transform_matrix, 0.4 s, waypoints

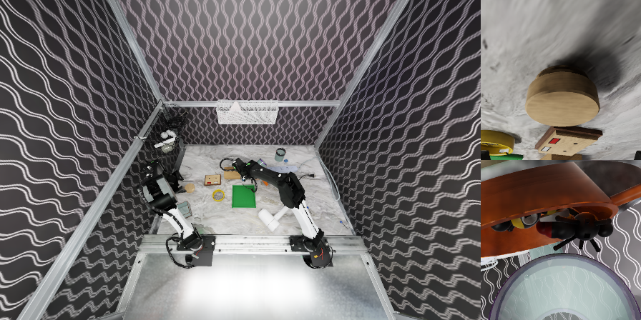R 438 -52 113, 69 -49 -53, 69 66 29, 64. L 313 434 85, 17 -38 -91, 91 42 0, 92. Camera -126 58 887, 63 1 -78, 1 -100 -1
right matrix: -0.210 0.689 0.694 0.438 0.568 0.663 -0.487 -0.052 -0.796 0.292 -0.530 0.113; gripper: 0.064
left matrix: -0.379 0.909 0.173 0.313 0.827 0.416 -0.379 0.434 -0.416 0.000 -0.909 0.085; gripper: 0.092

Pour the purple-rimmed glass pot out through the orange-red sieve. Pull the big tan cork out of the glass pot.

right matrix: -0.144 0.690 0.709 0.442 0.456 0.683 -0.572 -0.052 -0.879 0.241 -0.413 0.105; gripper: 0.054
left matrix: -0.365 0.915 0.172 0.312 0.832 0.403 -0.381 0.434 -0.418 0.004 -0.908 0.085; gripper: 0.093
